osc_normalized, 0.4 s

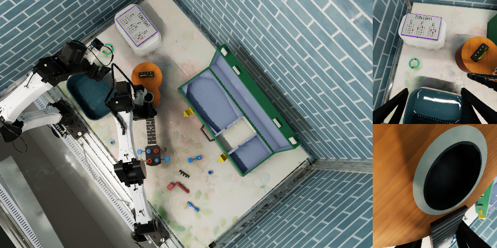R 309 71 78, 35 -26 -90, 73 -53 44, 48. L 284 344 196, 56 8 -82, 14 -99 0, 94. Camera 307 -181 1269, 8 10 -99, 77 -64 0

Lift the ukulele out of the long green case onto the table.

[-0.001, 0.001, -0.007, 0.003, 0.008, -0.003, 0.90, 0.000, 0.000, 0.000, 0.000, 0.000, 0.000, -1.00]
